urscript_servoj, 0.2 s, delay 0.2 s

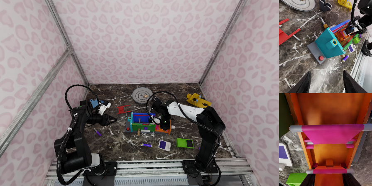R joints 39 105 73 -62 6 -41, 251 -125 52, -1 -14 -99, 98 -17 1, 42. L joints 16 77 54 -64 55 45, 253 233 167, 25 -78 -57, -58 -59 56, 57. Camera -140 64 874, 66 -1 -75, -2 -100 0
servoj([0.6747, 1.8346, 1.2673, -1.0832, 0.1035, -0.7069]) # right
rq_move(142) # right
servoj([0.2826, 1.3518, 0.9433, -1.1102, 0.9659, 0.7805]) # left
rq_move(101) # left

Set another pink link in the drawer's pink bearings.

servoj([0.6738, 1.8564, 1.2929, -1.0784, 0.1095, -0.7823]) # right
rq_move(255) # right
rq_move(98) # left
